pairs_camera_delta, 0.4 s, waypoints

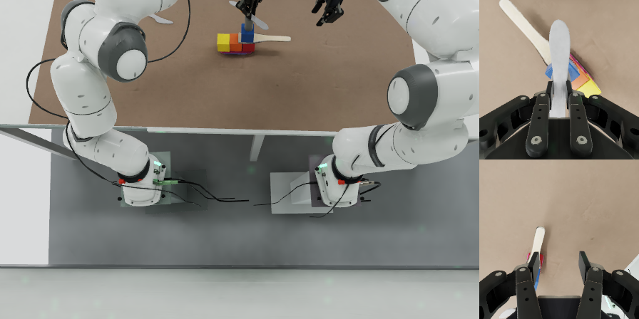R 270 -495 935, -31 28 91, 23 95 -21, 52. L 40 -527 969, -1 22 98, -69 71 -16, 21. Camera 1028, 1 -22 -97

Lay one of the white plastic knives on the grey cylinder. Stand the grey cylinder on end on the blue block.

R: position x=+0 y=+0 z=+0 grip=-1 | L: position x=-2 y=+2 z=-1 rotation rx=-0.5 ry=-0.5 rz=+0.2 grip=-20
